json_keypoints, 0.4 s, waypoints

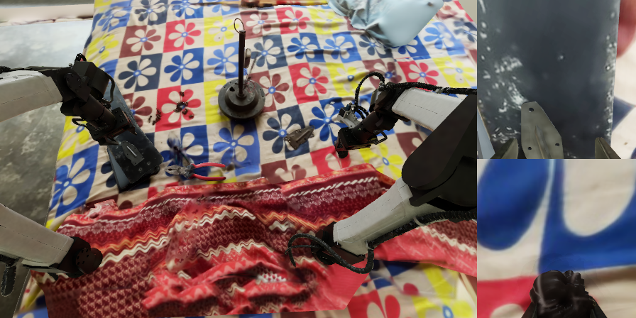R 317 -467 19, -1 2 -100, 11 -99 -2, 36. L 361 284 52, 3 -1 -100, 55 -84 2, 59. Camera 60 -72 577, 37 -3 -93, -4 -100 2
{"right": {"points": [317.6, -468.7, 139.3, 313.6, -439.0, 19.8, 319.6, -494.5, 18.8]}, "left": {"points": [357.3, 284.7, 171.9, 382.9, 250.8, 52.9, 339.4, 317.2, 51.1]}}

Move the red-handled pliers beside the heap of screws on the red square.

{"right": {"points": [317.8, -468.8, 139.3, 314.0, -442.5, 19.7, 319.2, -491.0, 18.9]}, "left": {"points": [306.9, 190.9, 200.8, 297.5, 144.1, 80.7, 321.4, 236.8, 80.8]}}
